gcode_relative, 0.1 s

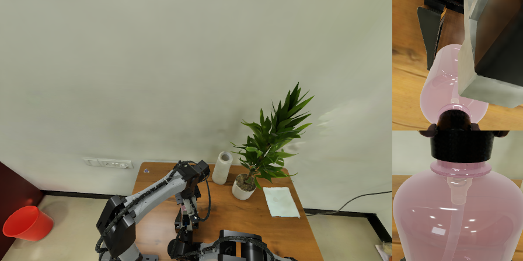R 210 104 43, 100 5 -7, 5 -100 2, 64. L 221 104 137, -1 0 -100, -37 93 0, 25. Camera -57 74 890, 69 1 -72, 5 -100 3

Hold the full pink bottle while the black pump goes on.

T1 G91 G1 X0.0 Y0.0 Z0.0 A0.0 B0.0 C0.0 S61.9
T2 G91 G1 X0.0 Y0.0 Z0.0 A0.1 B0.3 C-0.1 S0.0
